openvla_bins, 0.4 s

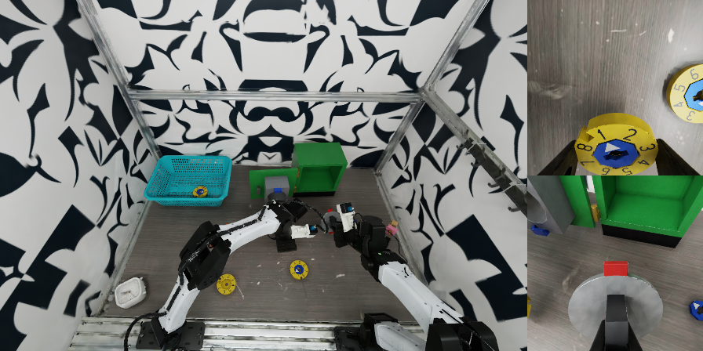R 262 183 817, -32 -21 92, 94 -21 28, 14. L 90 252 846, 21 57 80, 9 80 -59, 67. Camera 873, 1 -65 -76

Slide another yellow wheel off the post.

130 145 166 111 143 134 0 130 141 146 117 118 137 169
